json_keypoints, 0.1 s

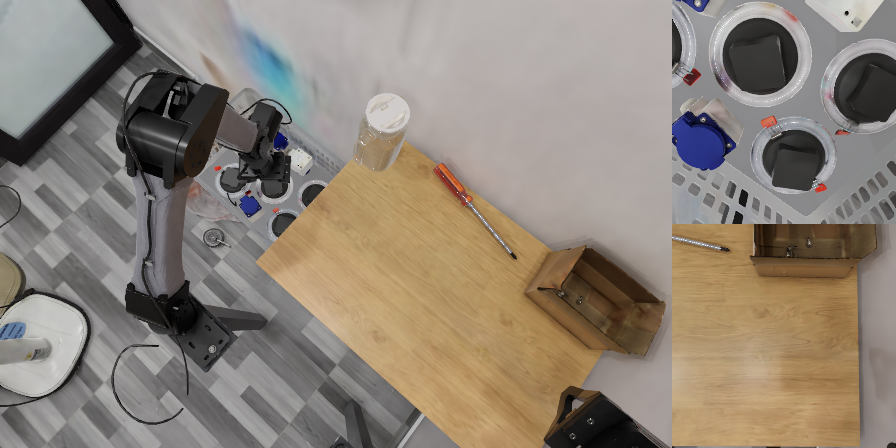R 279 -278 301, 47 1 -88, -1 -100 -1, 92. L 346 369 -172, 10 5 -99, 64 -76 3, 77. Camera 174 -1 715, 20 17 -96, 65 -76 0
{"right": {"points": [222.6, -278.6, 407.1, 279.5, -221.6, 302.0, 278.8, -333.6, 300.4]}, "left": {"points": [334.7, 363.9, -52.6, 377.6, 332.4, -170.6, 315.3, 406.4, -173.3]}}

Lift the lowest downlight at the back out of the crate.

{"left": {"points": [345.8, 385.8, -91.9, 387.5, 358.8, -211.3, 319.9, 427.3, -211.6]}}
